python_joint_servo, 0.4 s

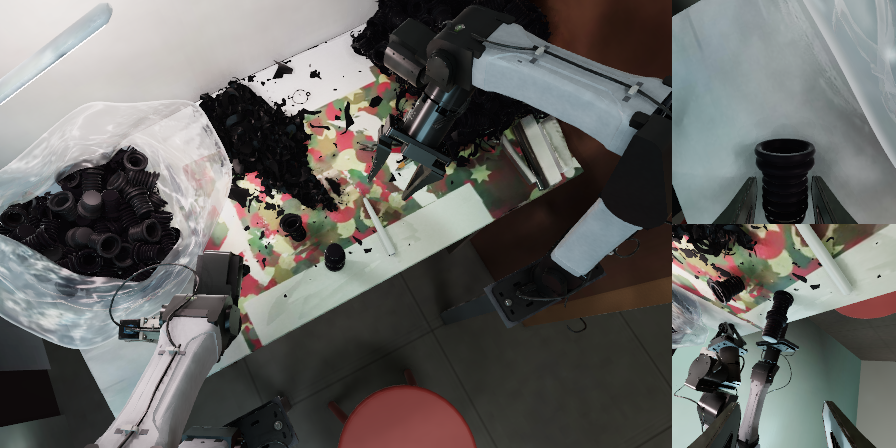R joints 19 101 84 -79 -46 59, 241 -96 169, -31 65 -70, -72 -64 -27, 59. L joints -29 82 35 -45 -31 -95, 202 300 18, 21 47 -85, 91 -41 0, 40. Camera 51 91 798, 26 -13 -96, -45 -89 0
right.servo_j([0.339, 1.756, 1.458, -1.385, -0.797, 1.027])
right.gripper.move(0.059)
left.servo_j([-0.499, 1.431, 0.603, -0.789, -0.547, -1.655])
left.gripper.move(0.040)

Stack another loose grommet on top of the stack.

right.servo_j([0.337, 1.722, 1.470, -1.392, -0.785, 1.006])
right.gripper.move(0.058)
left.gripper.move(0.023)
